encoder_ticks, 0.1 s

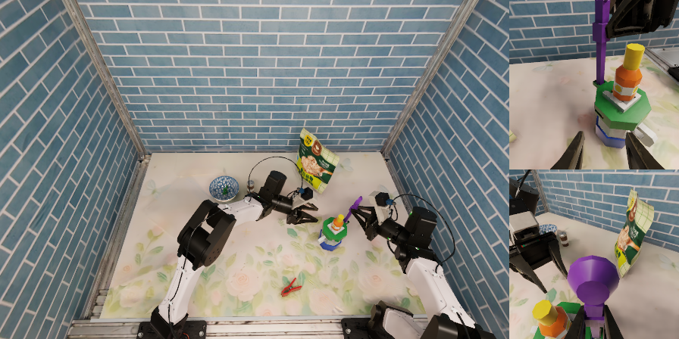R joints -19 59 29 2 -53 -22, 308 -268 192, 76 58 -28, 60 -80 -3, 16. L joints -39 129 87 10 58 26, 333 -151 124, -18 -94 -28, -98 19 2, 42. Camera -112 71 916, 63 -2 -77, -2 -100 1
1829,2715,2373,2070,1441,1797,16,1605,3510,3037,2161,2708,2348,42

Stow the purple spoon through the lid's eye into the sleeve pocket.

1828,2733,2353,2101,1437,1797,2,1605,3510,3037,2161,2708,2348,41
